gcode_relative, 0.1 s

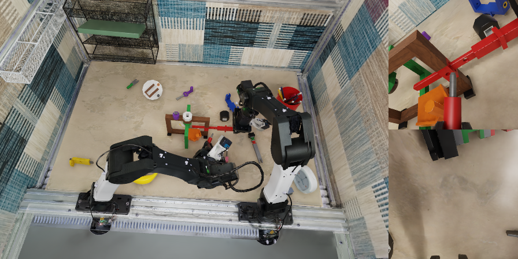R 327 -195 62, 0 16 -99, -100 0 0, 14. L 231 -77 96, 93 1 -37, -20 -83 -52, 13. Camera -184 -28 946, 49 1 -87, 6 -100 2

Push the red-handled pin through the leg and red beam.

T1 G91 G1 X0.2 Y3.7 Z-0.2 A0.0 B0.0 C0.0 S0.0
T2 G91 G1 X0.0 Y0.0 Z0.0 A0.0 B0.0 C0.0 S0.0
